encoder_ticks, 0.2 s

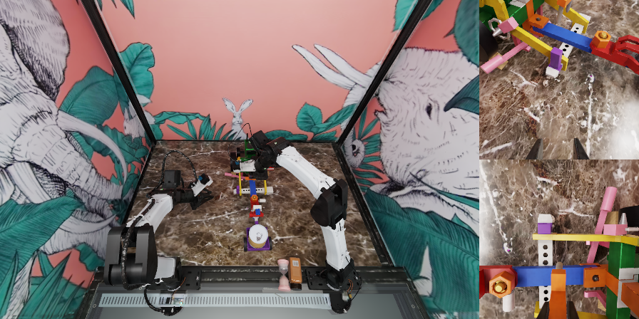R joints 36 123 123 -72 -10 -56, 374 4 163, 12 32 -94, 99 4 14, 12. L joints 2 79 43 -24 50 49, 300 186 123, 35 -75 -56, -89 -46 6, 23. Camera -118 71 880, 63 -2 -77, 0 -100 2
2459,3453,3446,1230,1931,1409,12,2073,2942,2541,1771,2613,2606,23

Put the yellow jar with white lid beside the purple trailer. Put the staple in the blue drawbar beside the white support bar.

2448,3482,3446,1177,1922,1400,0,2068,2923,2521,1829,2585,2584,23
